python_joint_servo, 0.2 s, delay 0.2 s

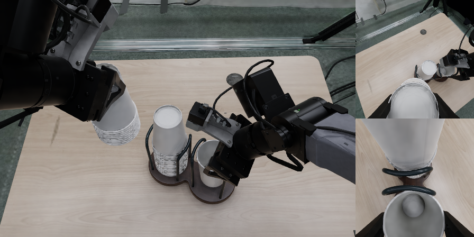R joints 30 95 71 -38 -18 -30, 320 -60 120, 22 49 -84, 90 -43 -2, 76. L joints -32 85 109 -69 0 -1, 317 116 352, 60 -35 -72, -51 -86 0, 50. Camera 5 -3 718, 56 3 -83, 1 -100 -3
right.servo_j([0.522, 1.666, 1.246, -0.668, -0.315, -0.531])
right.gripper.move(0.076)
left.servo_j([-0.556, 1.483, 1.895, -1.204, -0.006, -0.023])
left.gripper.move(0.050)

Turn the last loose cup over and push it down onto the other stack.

right.servo_j([0.524, 1.626, 1.286, -0.720, -0.322, -0.524])
right.gripper.move(0.074)
left.gripper.move(0.046)
